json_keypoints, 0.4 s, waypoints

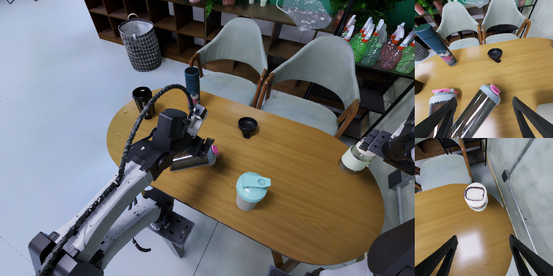R 416 -306 225, 54 -17 -82, -29 -96 0, 87. L 253 218 203, 85 -8 -53, -15 -99 -9, 92. Camera -119 3 714, 56 28 -78, 46 -89 0
{"right": {"points": [351.1, -286.1, 323.7, 431.4, -255.0, 224.6, 400.6, -357.2, 225.0]}, "left": {"points": [151.3, 228.0, 266.5, 244.8, 163.4, 198.6, 261.1, 273.6, 208.2]}}

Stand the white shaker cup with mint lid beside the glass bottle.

{"right": {"points": [351.4, -286.2, 324.0, 431.8, -254.7, 224.8, 400.9, -357.5, 225.3]}, "left": {"points": [120.9, 197.9, 250.4, 202.7, 129.6, 171.3, 222.5, 240.9, 176.8]}}
